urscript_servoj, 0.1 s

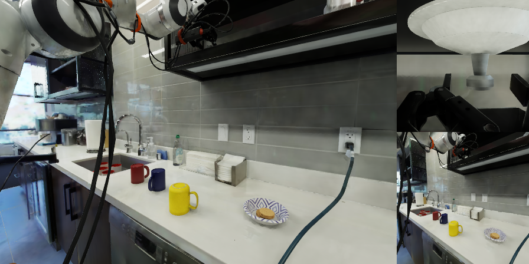R joints 2 16 10 -56 -10 140 7, 782 117 716, 92 11 -38, -12 99 0, 76. Camera 109 -429 359, 73 67 -9, 68 -74 0
servoj([0.0355, 0.2755, 0.1824, -0.9793, -0.1703, 2.4504, 0.1269])
rq_move(38)

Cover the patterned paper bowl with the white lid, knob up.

servoj([0.0382, 0.2756, 0.1787, -0.9793, -0.1703, 2.4504, 0.1278])
rq_move(37)
